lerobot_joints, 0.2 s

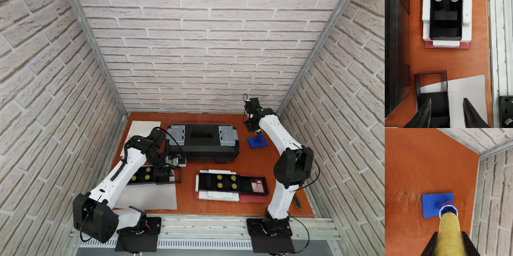R joints 10 112 105 -57 29 -13, 474 -304 196, 46 -40 -79, 14 -85 51, 27. L joints -20 75 67 -73 26 68, 200 155 185, -1 -46 -89, -100 0 1, 39. Camera -118 60 895, 63 0 -78, 1 -100 1
{"right_j1.pos": 10.0, "right_j2.pos": 111.5, "right_j3.pos": 104.8, "right_j4.pos": -57.0, "right_j5.pos": 28.5, "right_j6.pos": -12.8, "right_grip.pos": 29, "left_j1.pos": -19.8, "left_j2.pos": 74.5, "left_j3.pos": 67.1, "left_j4.pos": -72.8, "left_j5.pos": 25.8, "left_j6.pos": 68.0, "left_grip.pos": 42}

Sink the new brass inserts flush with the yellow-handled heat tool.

{"right_j1.pos": 8.6, "right_j2.pos": 112.2, "right_j3.pos": 101.6, "right_j4.pos": -53.5, "right_j5.pos": 27.2, "right_j6.pos": -15.2, "right_grip.pos": 0, "left_j1.pos": -19.8, "left_j2.pos": 74.5, "left_j3.pos": 67.1, "left_j4.pos": -72.8, "left_j5.pos": 25.8, "left_j6.pos": 68.0, "left_grip.pos": 42}
